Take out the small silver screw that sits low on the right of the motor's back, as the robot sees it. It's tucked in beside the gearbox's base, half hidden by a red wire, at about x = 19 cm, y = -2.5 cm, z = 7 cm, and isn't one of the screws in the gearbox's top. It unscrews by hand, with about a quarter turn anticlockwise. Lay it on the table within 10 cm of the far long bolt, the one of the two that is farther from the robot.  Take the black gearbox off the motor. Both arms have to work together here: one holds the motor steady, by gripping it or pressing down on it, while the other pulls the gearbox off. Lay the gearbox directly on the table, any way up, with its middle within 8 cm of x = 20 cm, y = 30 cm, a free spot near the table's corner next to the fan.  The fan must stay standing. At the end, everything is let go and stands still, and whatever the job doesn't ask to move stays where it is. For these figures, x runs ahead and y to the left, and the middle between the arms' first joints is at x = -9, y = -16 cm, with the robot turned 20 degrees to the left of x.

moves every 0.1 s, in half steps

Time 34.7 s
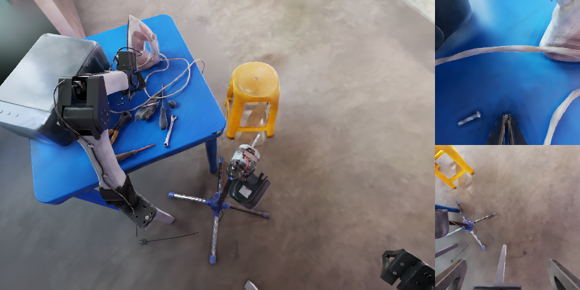C567 R599629235528589536579500439092 L409698405471579554588501547006

L498516498502500502515
L500510498504500502515
L498508498504500502512
L498508496
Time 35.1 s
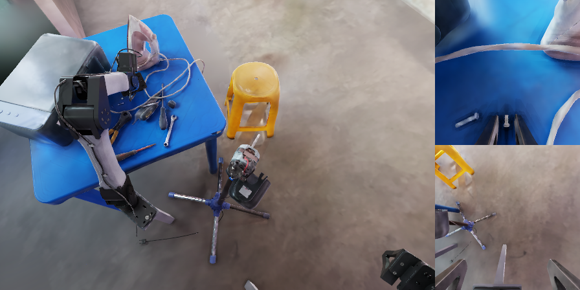C567 R599629235528589536579500439092 L409699405471579554588500547020

L500506496
L500504496
L500504496
L497504494
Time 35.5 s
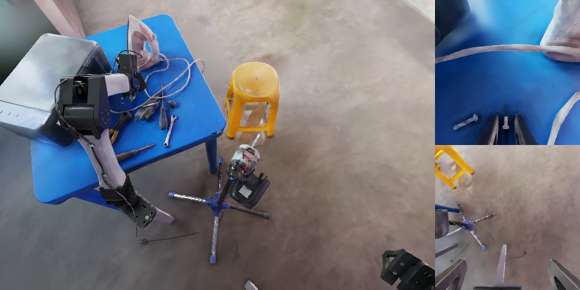C567 R599629235528589536579500439092 L409699406470577556588499547020

L499504494
L499504494
L499502494
L499504494
L499504494
L499504494
L499504494
L499504494
L499504494
L499502494
L499502494
L499504494
L499504494
L499502494
L499502494
L500502496
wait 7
L507480491498504500500
L514458484498510500500
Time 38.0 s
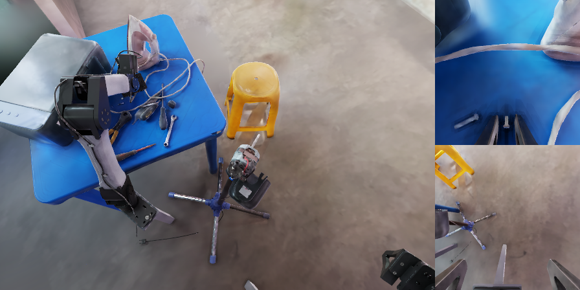C567 R599629235528589536579500439092 L409699404470578555588501547020

L526434477500514498500
L538410482506520497500
L548386497514524496500
L561382501520526496540
